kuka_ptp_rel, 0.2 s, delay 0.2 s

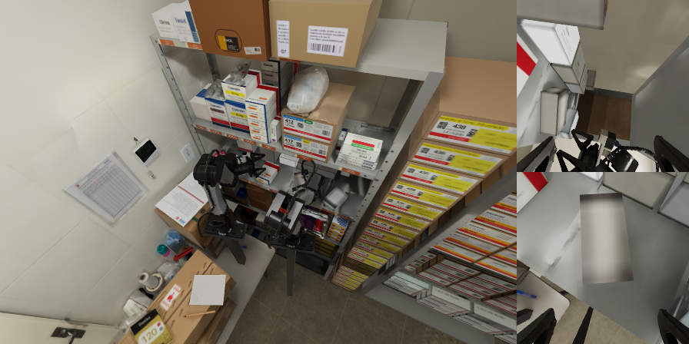R joints -21 66 22 -13 -20 -31, 258 -201 74, 59 15 -79, 27 -96 2, 92. L joints 0 99 25 64 57 -88, 350 30 165, 55 -83 -10, 17 -1 99, 92. Camera -394 -204 1078, 58 21 -78, 21 -97 -11

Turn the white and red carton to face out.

R: PTP_REL {A1 -0.39, A2 2.13, A3 0.81, A4 0.62, A5 -0.26, A6 -0.77}
R: GRIP(93.2)
L: GRIP(93.2)
